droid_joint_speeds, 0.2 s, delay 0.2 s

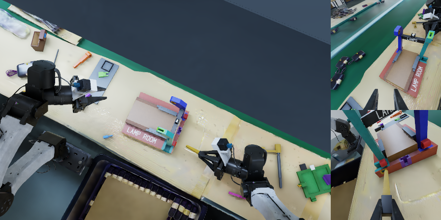R joints 30 97 32 24 -55 -10, 223 -93 73, -4 93 -37, 91 -12 -40, 13. L joints 6 44 44 -42 49 43, 227 281 235, 56 -69 -45, -81 -57 -13, 25. Camera 64 -26 1053, 24 12 -96, 45 -89 0

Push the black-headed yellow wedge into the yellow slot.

[0.02, 0.25, -0.05, 0.37, -0.03, -0.21, 1.00, 0.39, 0.65, 0.22, -0.90, 0.02, 1.31, 0.73]
